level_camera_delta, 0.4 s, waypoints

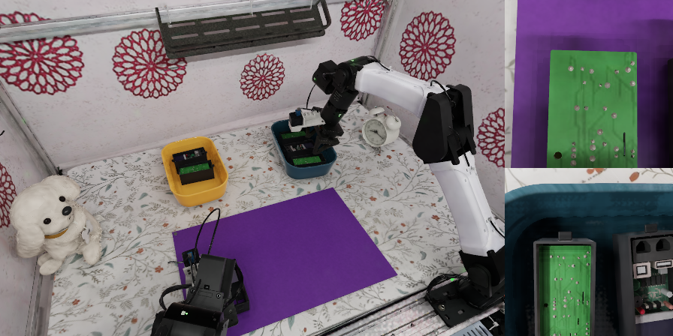R 179 550 679, -34 94 4, -19 -11 98, 68. L -95 617 231, -14 88 46, 95 -2 32, 48. Camera 651, 0 69 72, 100 0 0

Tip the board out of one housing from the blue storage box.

R507510490494500496501 L501501494497499501501
